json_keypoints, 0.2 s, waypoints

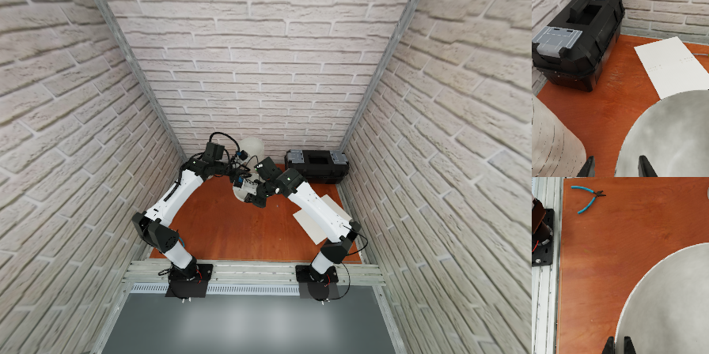R 220 27 324, 6 68 -73, 100 -8 1, 6. L 365 32 335, 28 -82 -50, -95 -30 -5, 29. Camera -112 -50 877, 64 0 -77, 1 -100 1
{"right": {"points": [212.5, -54.2, 412.3, 207.2, 28.3, 324.3, 233.1, 26.2, 324.7]}, "left": {"points": [330.9, 129.5, 395.0, 341.7, 24.3, 333.3, 388.0, 38.8, 335.8]}}

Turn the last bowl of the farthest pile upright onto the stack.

{"right": {"points": [211.6, -54.5, 412.3, 210.1, 28.0, 324.7, 230.1, 26.3, 325.0]}, "left": {"points": [331.5, 129.8, 391.0, 342.1, 24.4, 329.8, 387.8, 38.7, 331.9]}}
